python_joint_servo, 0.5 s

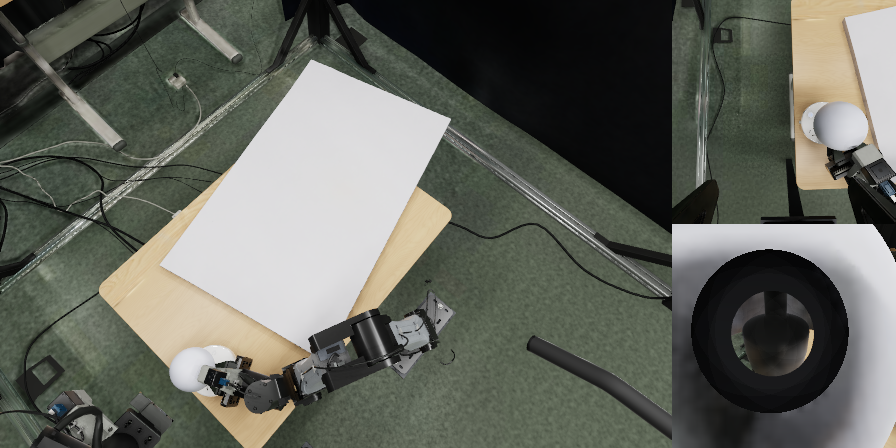R joints 65 120 48 62 38 4, 302 166 92, 89 43 -15, 44 -89 5, 23. L joints 13 77 98 -85 6 11, 273 272 304, 46 -1 -89, 0 -100 2, 92. Camera 56 8 1042, 26 -28 -92, -74 -67 0
right.servo_j([1.133, 2.099, 0.830, 1.086, 0.668, 0.069])
right.gripper.move(0.023)
left.servo_j([0.220, 1.343, 1.711, -1.476, 0.111, 0.188])
left.gripper.move(0.092)

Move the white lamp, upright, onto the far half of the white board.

right.servo_j([1.132, 2.064, 0.824, 1.101, 0.695, 0.072])
right.gripper.move(0.000)
